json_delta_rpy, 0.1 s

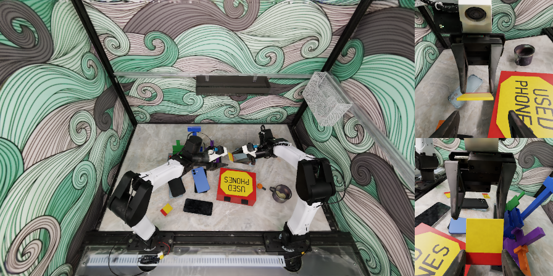R 339 -82 187, -9 97 -23, 96 15 25, 40. L 319 -27 203, 19 -92 -34, -97 -12 -21, 57. Camera -120 60 894, 64 0 -77, 0 -100 1

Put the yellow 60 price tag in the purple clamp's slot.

{"right": {"grip": 0.39}, "left": {"position": {"x": -0.3, "y": -2.1, "z": -0.9}}}
